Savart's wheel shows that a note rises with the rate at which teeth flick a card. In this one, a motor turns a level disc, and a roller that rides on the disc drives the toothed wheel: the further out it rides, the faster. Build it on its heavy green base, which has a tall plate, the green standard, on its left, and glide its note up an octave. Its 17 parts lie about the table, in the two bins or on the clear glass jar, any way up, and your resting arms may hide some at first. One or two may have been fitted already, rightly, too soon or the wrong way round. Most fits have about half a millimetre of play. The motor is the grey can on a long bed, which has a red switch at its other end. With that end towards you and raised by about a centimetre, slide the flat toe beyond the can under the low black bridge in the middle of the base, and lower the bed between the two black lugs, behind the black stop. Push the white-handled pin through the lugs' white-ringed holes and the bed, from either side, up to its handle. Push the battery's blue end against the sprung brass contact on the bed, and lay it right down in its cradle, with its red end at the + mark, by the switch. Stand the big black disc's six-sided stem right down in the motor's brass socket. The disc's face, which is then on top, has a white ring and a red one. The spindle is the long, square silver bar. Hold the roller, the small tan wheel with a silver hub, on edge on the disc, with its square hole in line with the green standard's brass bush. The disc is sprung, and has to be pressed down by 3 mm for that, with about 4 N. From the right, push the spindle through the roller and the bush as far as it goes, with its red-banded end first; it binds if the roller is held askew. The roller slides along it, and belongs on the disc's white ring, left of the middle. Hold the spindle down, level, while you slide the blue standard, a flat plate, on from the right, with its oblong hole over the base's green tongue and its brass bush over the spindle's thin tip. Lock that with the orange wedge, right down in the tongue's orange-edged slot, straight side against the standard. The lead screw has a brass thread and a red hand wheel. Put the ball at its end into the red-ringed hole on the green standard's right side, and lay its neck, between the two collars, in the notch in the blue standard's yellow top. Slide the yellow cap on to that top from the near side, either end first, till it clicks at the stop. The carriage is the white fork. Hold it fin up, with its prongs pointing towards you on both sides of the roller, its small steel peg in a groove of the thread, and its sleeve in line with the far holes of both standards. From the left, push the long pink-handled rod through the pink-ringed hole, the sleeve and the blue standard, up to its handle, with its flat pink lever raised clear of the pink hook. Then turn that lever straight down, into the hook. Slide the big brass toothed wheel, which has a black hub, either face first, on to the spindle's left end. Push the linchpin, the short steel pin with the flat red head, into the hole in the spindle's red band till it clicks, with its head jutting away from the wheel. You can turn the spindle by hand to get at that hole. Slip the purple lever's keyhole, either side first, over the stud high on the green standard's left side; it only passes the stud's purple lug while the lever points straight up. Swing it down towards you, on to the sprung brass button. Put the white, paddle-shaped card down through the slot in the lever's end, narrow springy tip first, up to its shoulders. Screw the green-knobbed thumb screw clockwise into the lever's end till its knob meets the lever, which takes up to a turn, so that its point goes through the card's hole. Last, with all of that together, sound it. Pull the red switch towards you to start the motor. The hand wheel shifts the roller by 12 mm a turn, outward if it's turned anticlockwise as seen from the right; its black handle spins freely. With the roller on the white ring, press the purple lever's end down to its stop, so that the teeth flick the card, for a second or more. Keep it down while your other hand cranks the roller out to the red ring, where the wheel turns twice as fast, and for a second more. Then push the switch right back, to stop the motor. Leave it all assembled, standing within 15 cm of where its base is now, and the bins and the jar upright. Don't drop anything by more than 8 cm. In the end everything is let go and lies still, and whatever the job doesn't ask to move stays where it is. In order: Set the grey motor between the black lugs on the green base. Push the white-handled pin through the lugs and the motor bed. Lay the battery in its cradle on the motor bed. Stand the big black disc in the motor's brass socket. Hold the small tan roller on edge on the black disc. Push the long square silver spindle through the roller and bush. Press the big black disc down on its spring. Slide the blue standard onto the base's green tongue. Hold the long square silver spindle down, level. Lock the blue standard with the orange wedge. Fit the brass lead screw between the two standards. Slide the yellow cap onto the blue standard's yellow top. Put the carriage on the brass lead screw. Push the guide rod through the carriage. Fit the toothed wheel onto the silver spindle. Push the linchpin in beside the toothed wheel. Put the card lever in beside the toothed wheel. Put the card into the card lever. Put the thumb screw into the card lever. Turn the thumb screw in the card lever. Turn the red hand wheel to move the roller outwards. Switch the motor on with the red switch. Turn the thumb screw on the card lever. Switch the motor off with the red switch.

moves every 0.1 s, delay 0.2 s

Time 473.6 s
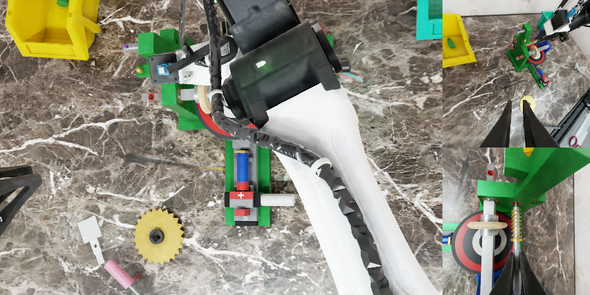C571 R456645286452583529501468595012 L398626254551572548583474451018

R497503500498500503490
R498503500498500503490
R498503500498500503490
R498503500498500502490
R498502499
R498502499
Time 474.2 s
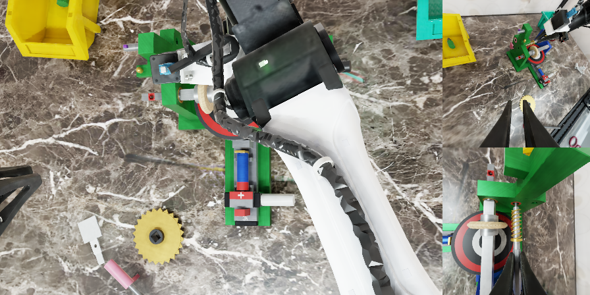C571 R456645286450582528501468595012 L398626254551572548583474451018

R498502499
R498502500
R498502500
R498501500
R498501500
R498501500
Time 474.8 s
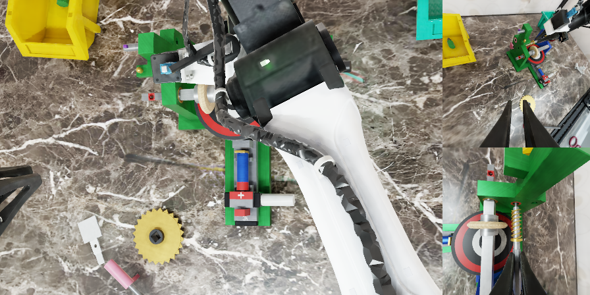C571 R456645286450582528501469595012 L398626254551572548583474451018

R498500500
hold
hold
hold
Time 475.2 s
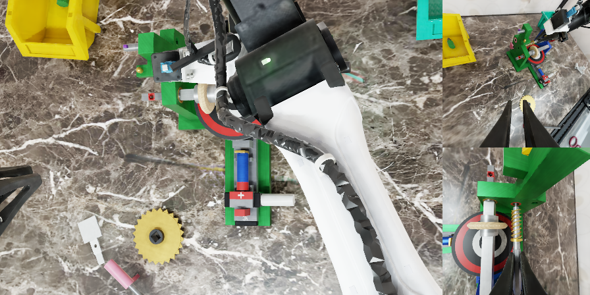C571 R455645286449582527502469595012 L398626254551572548583474451018

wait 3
R500501501500500501490
R499502500500500502490
R498504500500500504490
R497505499500499505490
R497506499500499506490
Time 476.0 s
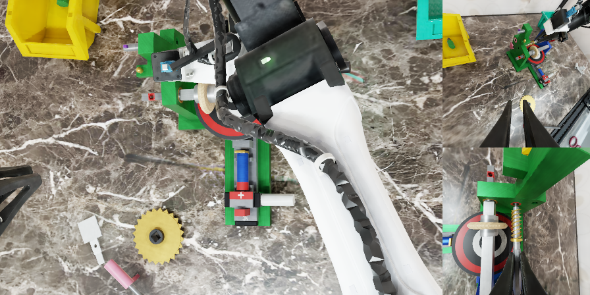C571 R455645286449582527502470595012 L398626254551572548583474451018

R499505500501499506490
R500503500502500504490
R501501500502500502490
hold
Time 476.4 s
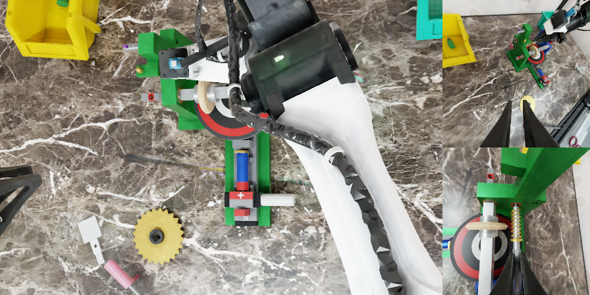C571 R455647287443578525504472596012 L398626254551572548583474451018

hold
hold
hold
hold
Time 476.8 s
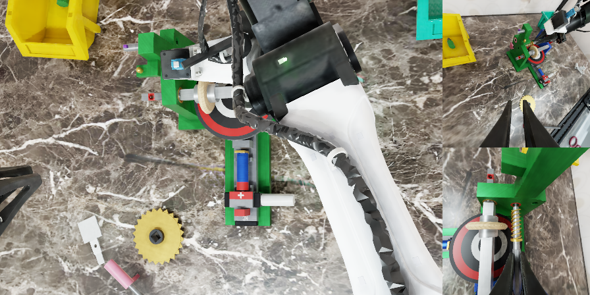C571 R455647287443578526504471596012 L398626254551572548583474451018

hold
hold
hold
R500501500500500500514
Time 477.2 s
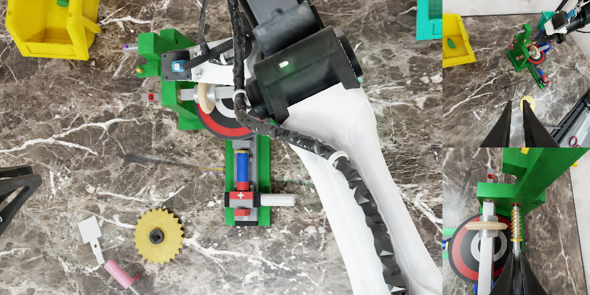C571 R455647287443578527504470595012 L398626254551572548583474451018

R500501500500500500508
R500500500500499499506
R498494502503497500500
R498494502503497500500
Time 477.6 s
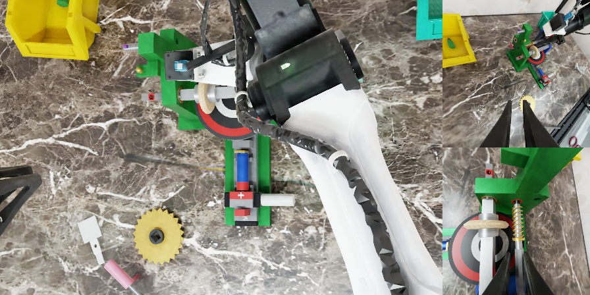C571 R456649286444579527507472596020 L398626254551572548583474451018

R498494502503497500500
R498494502503497500500
R498494502502497501500
R498495502502498501500
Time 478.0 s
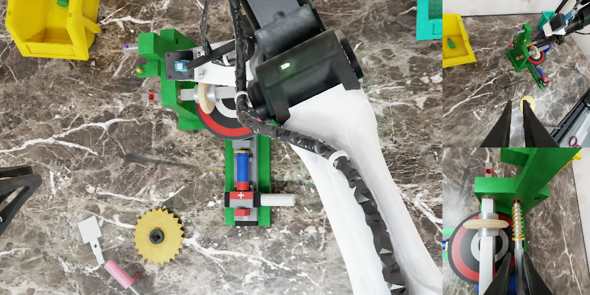C571 R456648286444579526506472596020 L398626254551572548583474451018

R498497502
R497499501
R498499501
R498499501
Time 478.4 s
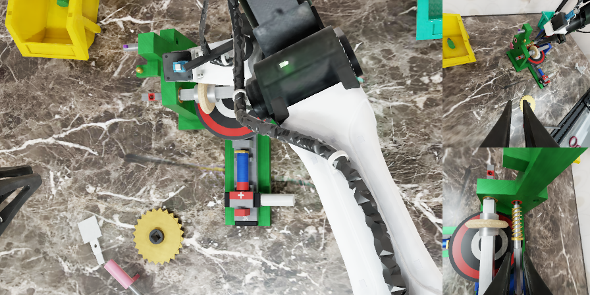C571 R456648286444579527504471595020 L398626254551572548583474451018

R498498501
R498498501
R498498501
R499499501
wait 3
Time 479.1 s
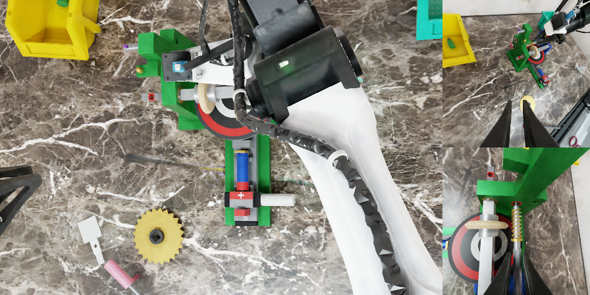C571 R455647286443578527504470595020 L398626254551572548583474451018

hold
R507490497
R514479494
R517469493
R520457494
R519453498499505501500
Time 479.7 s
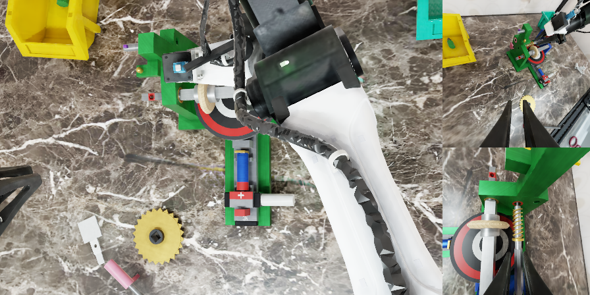C571 R456647286443579525504472596020 L398626254551572548583474451018

R518454499495511502500
R518462499492515502500
R520469500489519501500
R524476503488522500514
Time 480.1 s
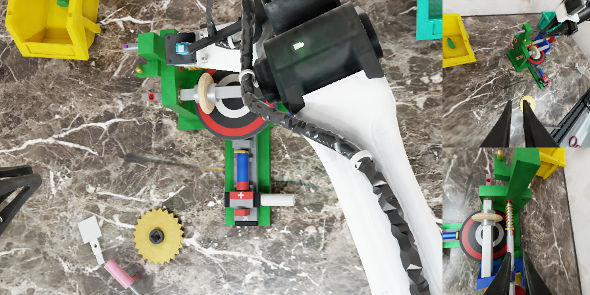C571 R460639288444578527508473596020 L398626254551572548583474451018

R526481506489524498514
R530490509489525497508
R531497511489526495500
R533502514489527495500
